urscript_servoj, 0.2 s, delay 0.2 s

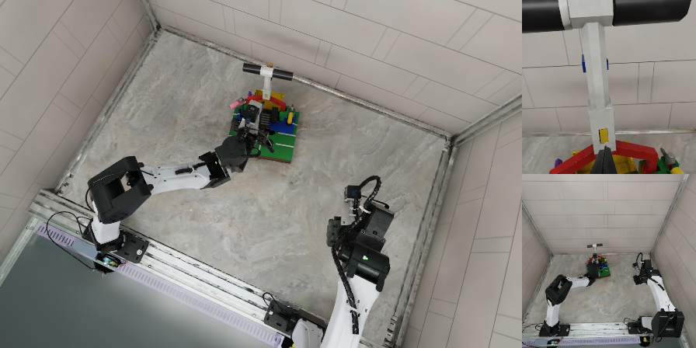R joints -2 73 65 -58 -9 -19, 293 -288 188, 40 13 -91, -33 94 0, 24. L joints -39 119 72 47 -41 3, 504 31 220, 100 1 0, 1 -100 -6, 0. Camera 128 -128 1012, 24 10 -97, 40 -92 0
servoj([-0.0326, 1.2755, 1.1338, -1.0122, -0.1656, -0.3392]) # right
rq_move(190) # right
servoj([-0.6743, 2.0822, 1.2505, 0.8289, -0.7134, 0.0554]) # left
rq_move(255) # left

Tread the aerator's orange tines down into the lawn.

rq_move(191) # right
servoj([-0.5881, 1.8783, 1.1287, 0.5008, -0.3787, 0.0185]) # left
